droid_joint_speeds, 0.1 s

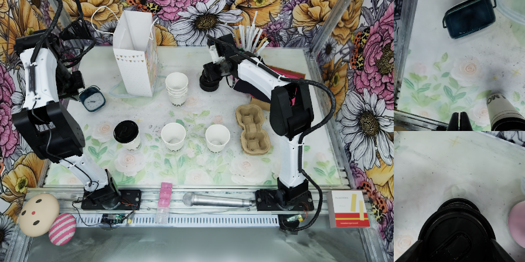R joints 26 121 100 -30 0 0, 503 -60 120, 56 27 -79, 43 -90 0, 68. L joints 21 99 98 -85 0 -1, 304 421 200, 8 3 -100, 36 -93 0, 5. Camera -183 24 889, 46 -2 -89, 0 -100 2

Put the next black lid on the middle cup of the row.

[0.49, -0.66, -0.70, 0.02, 0.25, 0.28, 0.30, 0.00, 0.00, 0.00, 0.00, 0.00, 0.00, 0.95]
